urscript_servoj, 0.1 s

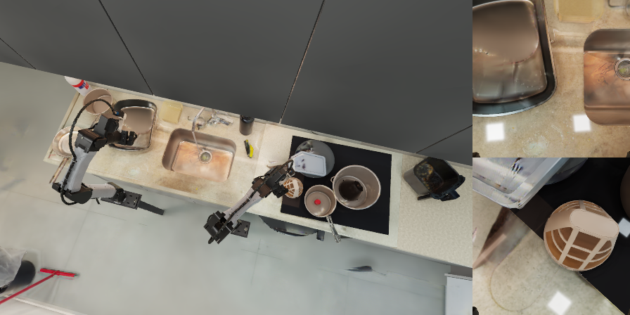R joints -33 73 57 -41 8 10, 259 -511 168, 38 -42 -83, -72 -69 2, 93. L joints -16 77 99 -84 -7 -15, 271 255 318, 48 0 -88, 1 -100 1, 93. Camera -70 -366 1477, 29 7 -95, 24 -97 0
servoj([-0.5839, 1.2678, 0.9939, -0.7108, 0.1419, 0.1687]) # right
rq_move(0) # right
servoj([-0.2790, 1.3376, 1.7233, -1.4732, -0.1281, -0.2632]) # left
rq_move(0) # left

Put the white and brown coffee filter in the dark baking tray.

servoj([-0.6162, 1.2986, 0.9635, -0.6122, 0.1771, 0.2211]) # right
